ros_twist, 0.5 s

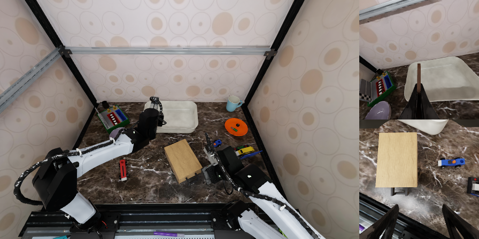R 186 -205 152, 46 22 -86, 43 -90 0, 83. L 449 65 259, 97 1 -24, -4 -98 -21, 5. Camera -58 -53 795, 64 -2 -77, -1 -100 1

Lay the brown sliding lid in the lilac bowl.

right_twist: {linear: {x: 0.000, y: 0.000, z: 0.000}, angular: {x: 0.00, y: 0.00, z: 0.00}}
right_gripper: {position: 0.084}
left_twist: {linear: {x: 0.018, y: 0.062, z: -0.029}, angular: {x: 0.68, y: 0.04, z: 0.04}}
left_gripper: {position: 0.000}
